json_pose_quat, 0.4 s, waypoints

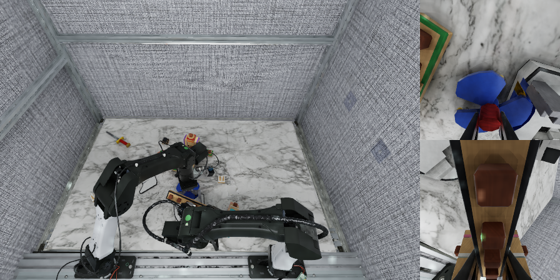R 130 -90 144, 56 -29 -77, 68 -36 64, 31. L 294 28 45, 0 0 -100, -95 -32 0, 24. Camera -128 -60 869, 64 -1 -77, 0 -100 1
{"right": {"position": [0.130, -0.090, 0.144], "rotation": [0.288, 0.806, 0.486, 0.175], "gripper": 0.031}, "left": {"position": [0.294, 0.028, 0.045], "rotation": [0.001, -0.811, 0.584, 0.000], "gripper": 0.024}}

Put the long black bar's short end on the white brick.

{"right": {"position": [0.132, -0.064, 0.148], "rotation": [0.286, 0.832, 0.330, 0.343], "gripper": 0.000}, "left": {"position": [0.294, 0.028, 0.046], "rotation": [0.006, -0.812, 0.584, -0.006], "gripper": 0.000}}
